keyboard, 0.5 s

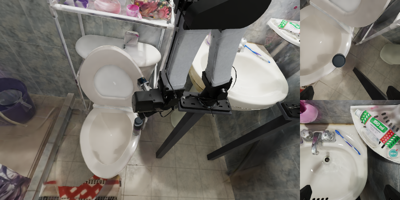R 696 134 595, 0 88 47, 100 0 -1, 95. L 86 554 352, -15 88 44, 84 -13 53, 95. Camera 449, 14 81 56, 99 -17 0

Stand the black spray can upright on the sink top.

L> d25 f111 s47 i8 j4
